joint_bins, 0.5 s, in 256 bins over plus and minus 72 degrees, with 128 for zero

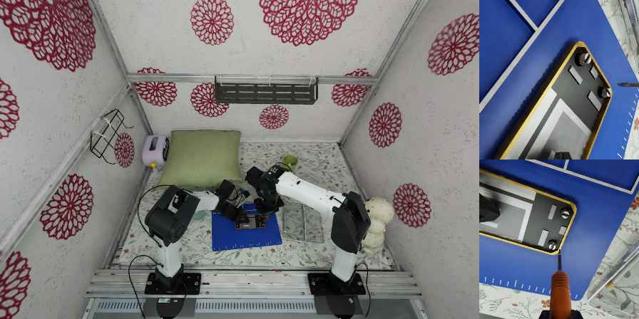R joints 46 108 91 -76 -1 24, 233 -54 114, -3 -3 -100, 37 -93 2, 13. L joints -30 108 52 -15 46 -1, 241 24 18, -16 -74 -66, -54 -49 68, 0. Camera -132 71 868, 66 -1 -75, 0 -100 2

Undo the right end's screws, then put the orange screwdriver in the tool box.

128 128 128 128 128 133 0 128 128 128 128 128 128 0
